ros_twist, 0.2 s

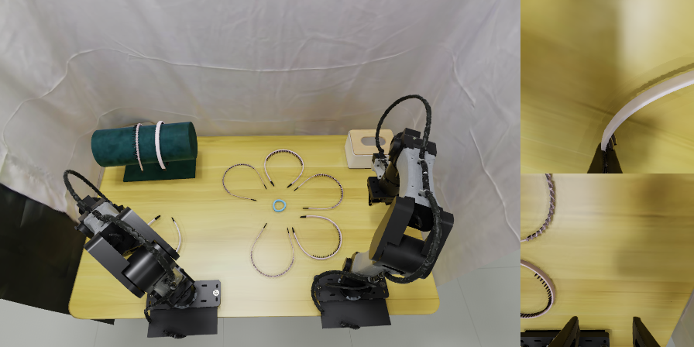R 206 -327 116, -5 0 -100, -1 -100 0, 45. L 130 378 20, -1 -1 -100, 39 -92 0, 3. Camera -161 26 925, 51 -2 -86, -5 -100 0

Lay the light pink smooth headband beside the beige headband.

right_twist: {linear: {x: -0.001, y: -0.030, z: 0.000}, angular: {x: -0.01, y: 0.02, z: 0.02}}
right_gripper: {position: 0.044}
left_twist: {linear: {x: 0.001, y: 0.001, z: 0.029}, angular: {x: 0.00, y: 0.00, z: 0.00}}
left_gripper: {position: 0.000}
